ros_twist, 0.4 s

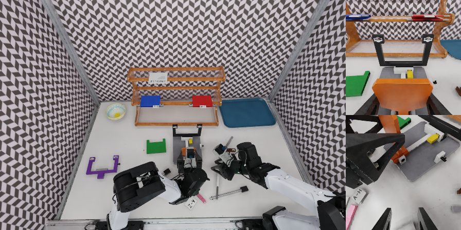R 243 -118 75, 36 66 -66, 80 -58 -15, 38. L 298 4 99, 99 0 -16, 0 -100 0, 63. Camera -104 64 875, 64 1 -77, -1 -100 -2

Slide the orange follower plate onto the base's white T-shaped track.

right_twist: {linear: {x: 0.000, y: 0.000, z: 0.000}, angular: {x: 0.00, y: 0.00, z: 0.00}}
right_gripper: {position: 0.038}
left_twist: {linear: {x: 0.041, y: -0.001, z: 0.002}, angular: {x: 0.00, y: 0.01, z: -0.01}}
left_gripper: {position: 0.023}
